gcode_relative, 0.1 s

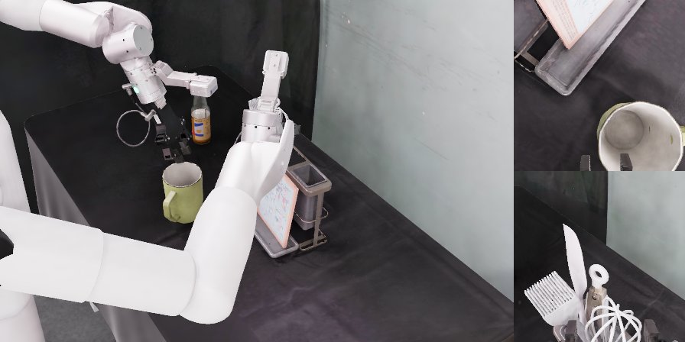R 624 69 199, 59 63 -50, 73 -69 0, 60. L 443 159 143, 25 -32 -91, -80 -60 0, 27. Camera 0 -828 931, 43 66 -61, 85 -53 1

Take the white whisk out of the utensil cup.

T1 G91 G1 X0.1 Y-0.3 Z0.0 A0.0 B0.0 C0.0 S24.7
T2 G91 G1 X-0.5 Y-1.5 Z4.3 A-1.4 B-0.7 C-0.5 S33.6
